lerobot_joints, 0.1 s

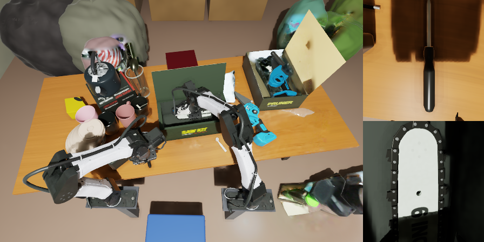R joints 31 131 104 -47 5 -70, 441 -53 27, 28 8 -96, 94 16 29, 52. L joints -50 74 48 -60 -13 -69, 166 165 82, 23 9 -97, 34 -94 -1, 45. Camera -190 -26 978, 52 3 -85, 2 -100 -2
{"right_j1.pos": 30.8, "right_j2.pos": 131.0, "right_j3.pos": 104.0, "right_j4.pos": -47.3, "right_j5.pos": 5.2, "right_j6.pos": -69.5, "right_grip.pos": 57, "left_j1.pos": -49.7, "left_j2.pos": 74.1, "left_j3.pos": 48.4, "left_j4.pos": -60.2, "left_j5.pos": -13.3, "left_j6.pos": -68.7, "left_grip.pos": 49}

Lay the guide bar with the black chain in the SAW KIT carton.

{"right_j1.pos": 31.0, "right_j2.pos": 130.9, "right_j3.pos": 105.4, "right_j4.pos": -48.7, "right_j5.pos": 5.5, "right_j6.pos": -69.5, "right_grip.pos": 56, "left_j1.pos": -49.7, "left_j2.pos": 74.1, "left_j3.pos": 48.4, "left_j4.pos": -60.2, "left_j5.pos": -13.3, "left_j6.pos": -68.7, "left_grip.pos": 49}
